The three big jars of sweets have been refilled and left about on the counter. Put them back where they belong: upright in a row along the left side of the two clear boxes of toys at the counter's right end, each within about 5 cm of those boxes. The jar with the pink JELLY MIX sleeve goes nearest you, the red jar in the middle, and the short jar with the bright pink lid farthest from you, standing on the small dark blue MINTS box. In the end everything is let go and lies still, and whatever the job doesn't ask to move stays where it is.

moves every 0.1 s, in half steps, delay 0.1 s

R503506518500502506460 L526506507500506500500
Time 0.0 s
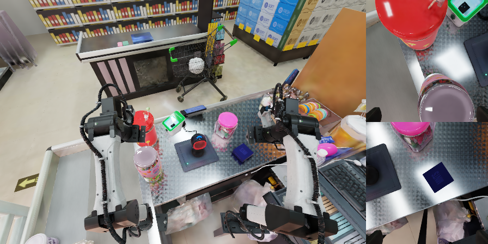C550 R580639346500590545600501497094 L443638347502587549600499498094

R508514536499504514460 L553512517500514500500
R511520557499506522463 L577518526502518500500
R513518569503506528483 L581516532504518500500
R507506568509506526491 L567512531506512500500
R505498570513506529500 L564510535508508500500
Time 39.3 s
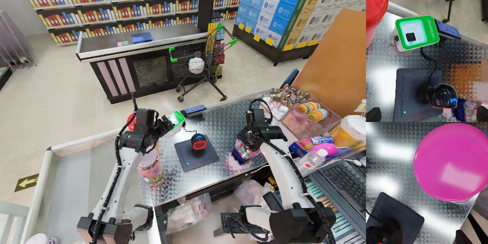C550 R574657354519585548570523432054 L474644363524567570576442529094

R518518505528522465500 L453508488473504487500
R521514513534522466500 L461516482473510483500
R523520517540524464500 L457526480471510479500
R514538509540522462500 L435528483469508475500
R519518515536520468500 L457524484473508481500
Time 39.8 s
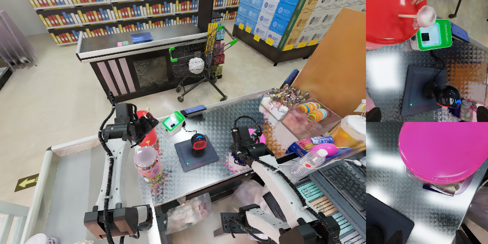C550 R570670347533578554572516433054 L455645363528573562566438543094

R521510525540522468500 L469534481475512477500
R521512529544522468500 L471540477473514475500
R515530523544520464500 L453548476471510471500
R517516523537520470500 L467540482477510475500
R519508529539522470500 L481548477477512473500
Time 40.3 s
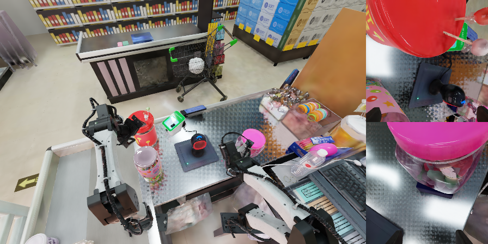C550 R568681345543567561573513433054 L442652362536577553557437552094

R519510531539522470500 L485552473477512473500
R519528525536522466500 L477566471473512469500
R521516519531520471500 L483560475475510473500
R521508523533520472500 L495566470473512471500
R521508523533520472500 L504572464471512469500
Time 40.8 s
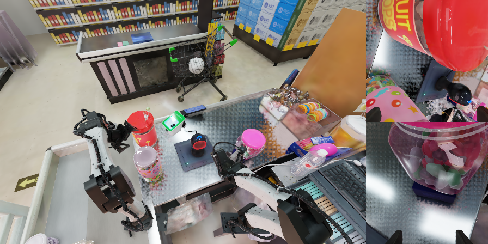C550 R568689347552556565573511432054 L435661360544577546553436556094

R521522519530522467500 L500588456468512464500
R521512513527520471500 L504576460470508467500
R525508513529520471500 L514576457470510467500
R527510511529520471500 L522572453470512467500
R530524509526520467500 L523582447466514462500
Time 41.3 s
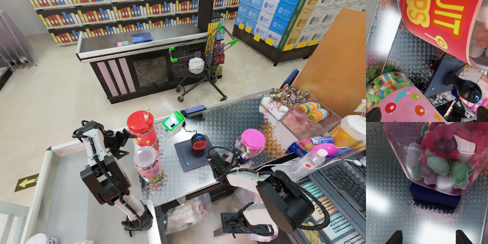C550 R568697349561546564571506429054 L431674356553577536548438562094

R526512505521518471500 L522566455470510467500
R528502507523518473500 L530556453471510469500
R528494509523516475500 L538542454475510471500
R532500506519516475500 L538542452473508471500
R534500502515516475500 L536542454473508471500
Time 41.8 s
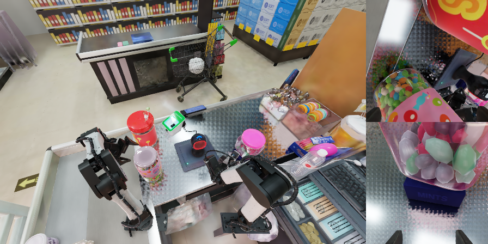C550 R569705351566540564569502428054 L432685351561575526546440566094

R532494498515516477500 L532532459475506475500
R536488500513516479500 L534524464479504479500
R538484500513514479500 L534518466483502481500
R540484500513514481500 L536518468483502481500
R540486498511514480500 L533514474487502485500
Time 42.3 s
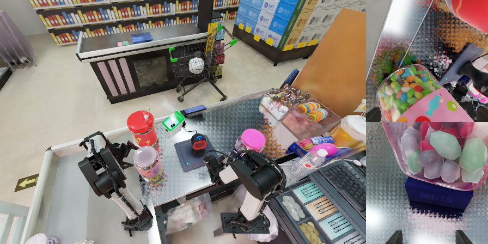C550 R570706353567537565569503427054 L435690347565573521544442569094

R540488500509514480500 L531510477489502485500
R538488500509514482500 L533508478491502488500
R534490496507514482500 L529500479491502488500
R530490491507514484500 L527494481493502488500
R529492487507512484500 L525488485493502488500
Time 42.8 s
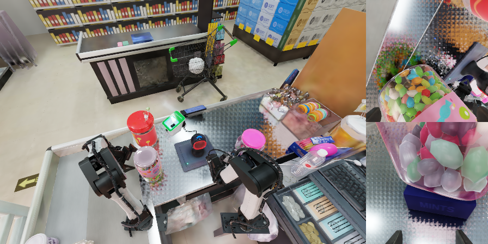C550 R572706355568535565568503427054 L436693346566573520543442569094

R529492487507512484500 L525488485493502488500
R529492485505514484500 L525488483491502488500
R529492485505514486500 L525486483491502488500
R529492485505514486500 L525486483491502488500
R529492485505514486500 L525488483491502488500
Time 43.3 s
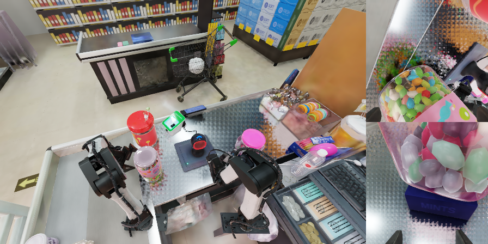C550 R572706355568534565569503427054 L436694346566573520543442569094

R529492485505514486500 L525488483491502488500
R529492485505514486500 L525486483491502488500
R529492485505514486500 L525488483491502488500
R527492485505514486500 L525486483491502488500
R523492487505512486500 L525488483491502488500
R516488493506510490500 L525486483491502488500
R512488495506508492500 L525486483491502488500
R512488495504506492500 L525488483491502488500
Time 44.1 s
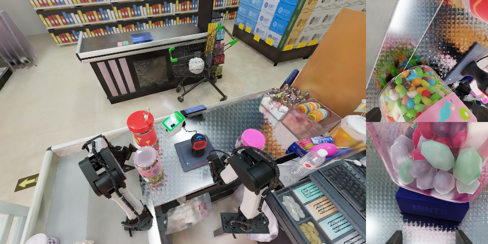C550 R574706354571532563566501425054 L436694346566573520543442569094

R510490494504506492500 L525486483491502488500
R510490494504506492500 L525486483491502488500
R510490494504506492500 L525486483491502488500
R510490492502506492500 L525488483491502488500
R510492492502506492500 L525488483491502488500
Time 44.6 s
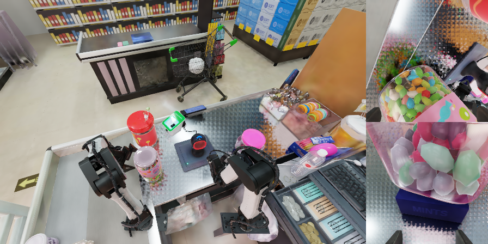C550 R574706354571531563566501425054 L436694346566573520543442569094

R510492492502506492500 L525488483491502488500
R510492492502506492500 L525486483491502488500
R510492492502506492500 L525488483491502488500
R510492492502506494500 L523488483491500488500
R510492492502506494500 L521488483491500488500
R508492494502506494500 L521488483491500488500
R508494494502506494500 L521488483491500488500
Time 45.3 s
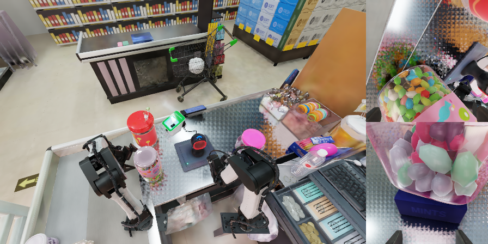C550 R574705354571530563566501425054 L436694346566573520544442569094

R508494494502504494500 L521488483491500488500
R506494496502504496500 L521488483491500488500
R506494496 L519488483492500490500
R506494496502504496500 L515492487494500492500
R506494496 L510494490496500496500
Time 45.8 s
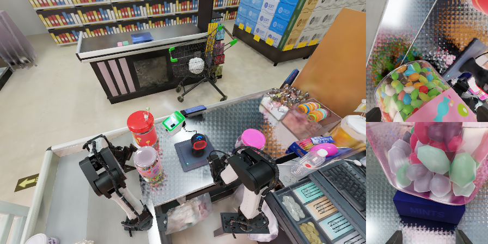C550 R575705354572530563566501425054 L438692345568571518541442571094

R506494496502504496500 L506496494
R506494496 L506496494
R506494496 L504496496
R504496498 L504496496
R504498498 L504494496
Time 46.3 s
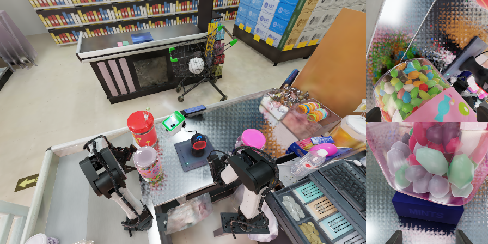C550 R575705354573529562565500424054 L439693344569570518541442571094

L504494496
L504494496
L504494496
R500500500500500500540 L504494496
R500500500500500500540 L502496496
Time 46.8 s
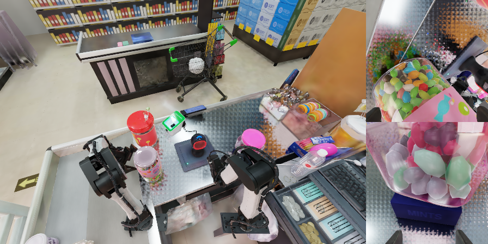C550 R575705354573528562565500424063 L439692344569570518541442571094

R500500500500500500521 L502498496
hold
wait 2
R506504504
R512506509
R515510513500498500500
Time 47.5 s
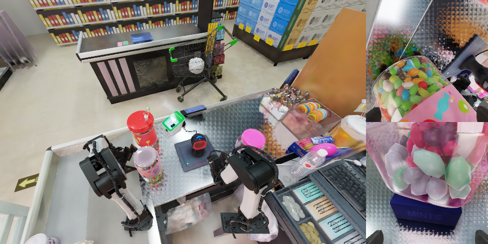C550 R576705354574528562564500423093 L439692344569570517541443571094

R513510517
R507508522502492504500
R501508528502490506500
R492504534502488506500
R484504537502488506500
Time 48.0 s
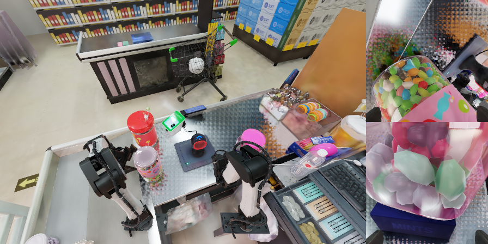C550 R581707355576526559562498422093 L439692344569570517540443571094

R486502537502492506500
R490502540502496508500
R490500536504498508500
R497504528500502508500
R501508522498506506500
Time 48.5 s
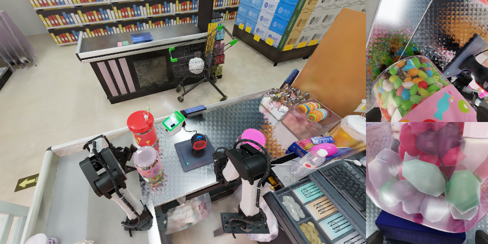C550 R581706358576525559561499421093 L439692344569570517540443571094

R501510518498504506500
R505508512498508506500
R510510506496512504500
R510508506496510504500
R508506502496508502500
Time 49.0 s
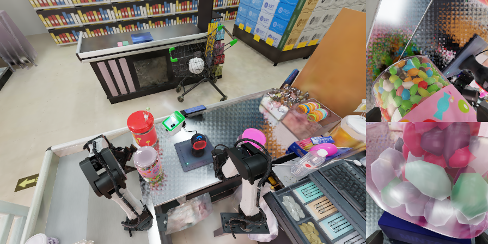C550 R582706361578527556558501419093 L439692344569570517540443571094

R506506498496506500500
R506504498
R506504498
R506504498
R506504498
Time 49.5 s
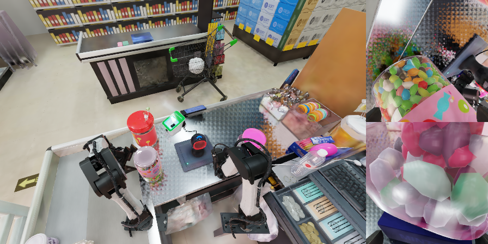C550 R582706361578527556557502418093 L439692344569570517540443571094

R506504498
R506504498
R506504498
R504504498
R504504498
R504504496
R504502496
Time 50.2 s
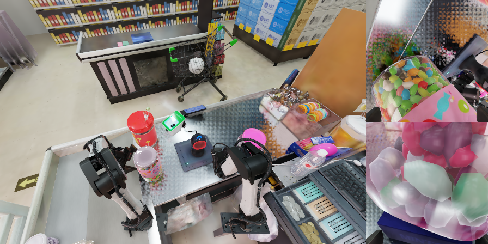C550 R582706362579528554556502417093 L439692344569570517540443571094

R504502496
R502502498
R502504496
R502504496
R502502496
R502502496
R502502498
R502502496
R502502498
R502502496
R502502496
R500502500498498500500
R496502504498496500500
R492502508498494500500
R490504510496494500500
R489504514496494500500
R487504517498494500500
R487502517498494500500
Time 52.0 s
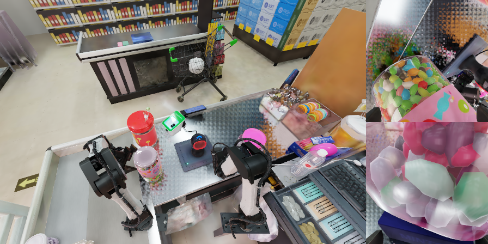C550 R582707362579528554556501417093 L439692344569570517540443571094

R489500516
R489498514500496500500
R491498514
R491498514500500502500
R493496512500502502500
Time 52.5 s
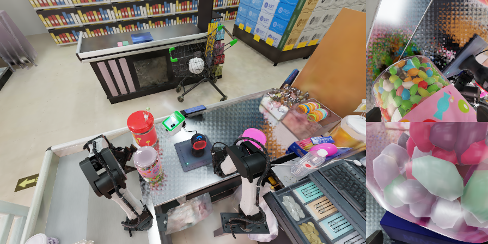C550 R582707363580528554556500417093 L439692344569570517540443571094

R496498510500506502500
R498498506502508502500
R500498506502510502500
R502500504502512502500
R502502502500514502500
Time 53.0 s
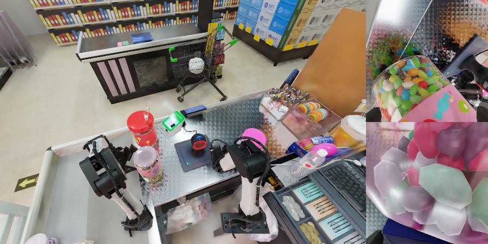C550 R583707364583528549551499414093 L439692344569570517540443571094

R502502502500514502500
R502502498500512502500
R502502496500512502500
R500502496502508502500
R498504496
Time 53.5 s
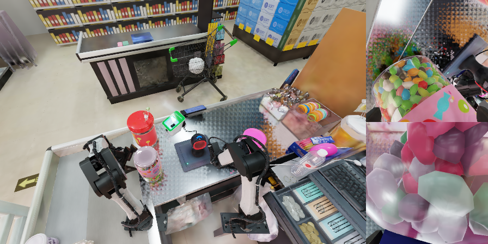C550 R584707365587528541543500410093 L439692344569570517540443571094

R498504496
R496504498
R496504502
R496504502
R494504504
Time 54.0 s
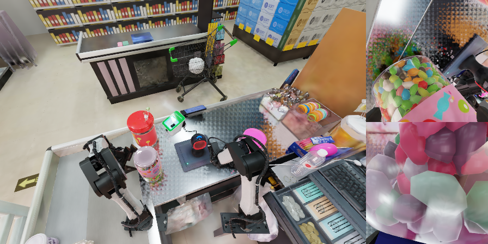C550 R584707364588528540541501409093 L439692344569570517540443571094

R494504504
R494504504
R494504504
R494504504
R494502504
R496502502
R496502502
R496504502
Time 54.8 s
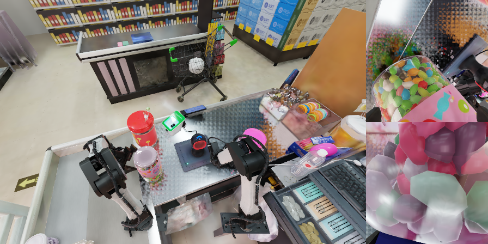C550 R584707364588527540541501409093 L439692344569570517540443571094

R496504502
R496502502
R496502502
R496504502
R496502502
R496502502
R496504502
R496504502
R496502502
R496504502
R496504502498498502460 L512510495
R496502502498498502460 L525520487500502500500
R507482514502498498460 L535520482496504498500
R521462525506498494460 L537516486496504500500
R536446544512498493460 L539510482490504500500
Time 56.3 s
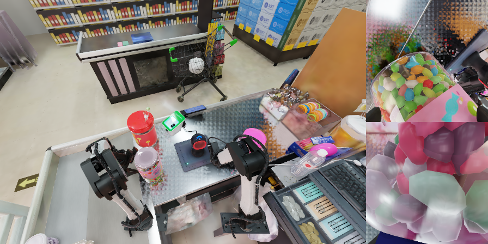C550 R585707365588528539541500409080 L444694340571569514540444572094

R543430560520500491460 L543506474484504499500
R533428558522500491490 L533504480484504499500
R529424571526502491490 L538504468480502501500
R530426584528502491490 L546506456472500501500
R530428590532502494490 L551504448470500501500
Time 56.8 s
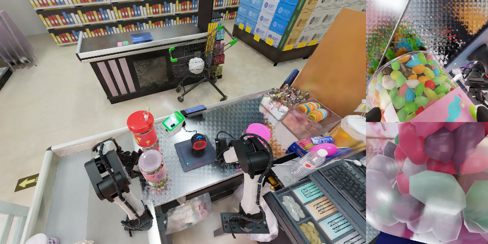C550 R593704371588526539541497409080 L451694336572568508542447574094

R535428596532500498490 L553504444466494500500
R535428598532500498490 L553504438464488500500
R531428598532498498490 L553504438464486500500
R531432602532496500490 L559504445464482502500
R531434602530492499490 L562506453462476502500
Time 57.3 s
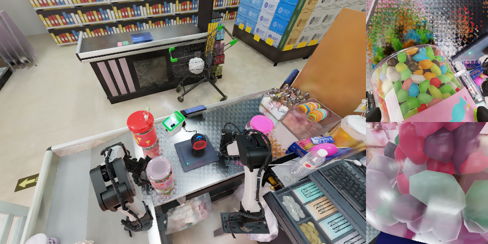C550 R601702385589524538540499408080 L462694326573568499539460583094

R529434600530492499490 L560506461466474500500
R531436604528490499490 L567504477468472500500
R531436606526488499490 L572506491470470501500
R527438603526488499490 L572504501472472499500
R529446601520486499490 L575504514474472499500
